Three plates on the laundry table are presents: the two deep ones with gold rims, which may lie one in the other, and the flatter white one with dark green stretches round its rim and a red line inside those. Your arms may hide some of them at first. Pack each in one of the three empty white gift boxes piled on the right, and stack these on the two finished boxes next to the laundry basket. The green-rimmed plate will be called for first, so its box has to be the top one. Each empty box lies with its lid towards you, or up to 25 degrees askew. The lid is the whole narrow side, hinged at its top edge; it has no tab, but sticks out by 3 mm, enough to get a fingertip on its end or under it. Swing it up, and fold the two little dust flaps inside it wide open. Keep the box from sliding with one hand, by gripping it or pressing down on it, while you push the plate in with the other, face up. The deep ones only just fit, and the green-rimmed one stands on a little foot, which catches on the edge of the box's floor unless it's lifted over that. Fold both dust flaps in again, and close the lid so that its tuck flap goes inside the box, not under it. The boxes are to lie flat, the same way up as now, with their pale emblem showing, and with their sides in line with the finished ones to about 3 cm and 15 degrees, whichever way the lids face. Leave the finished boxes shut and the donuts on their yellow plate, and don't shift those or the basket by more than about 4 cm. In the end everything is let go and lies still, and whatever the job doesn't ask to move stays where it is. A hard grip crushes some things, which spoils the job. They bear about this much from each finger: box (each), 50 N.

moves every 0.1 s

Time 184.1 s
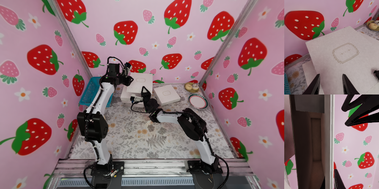C550 R502645386479480596500402479008 L480634400545555570584501445039

R471508495499500494500
R477507497499501494500
R478504499499500495500
R481503498499500495500
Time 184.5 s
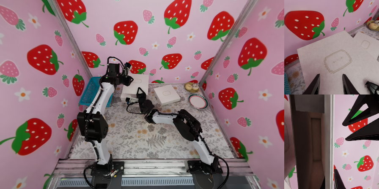C550 R495646385479480596499402480008 L480634400545555570584501445039

R482504497499500495500
R485505498499500495500
R486505498499500495500
R487506499499500495500
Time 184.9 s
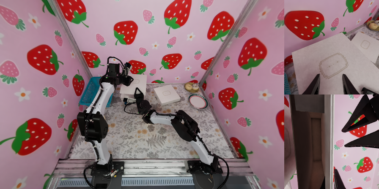C550 R491646384479480596500402480008 L480634400545555570584501445039

R487504499499499495500
R487504498499499495500
R489504498499499495500
R492504498500499495500
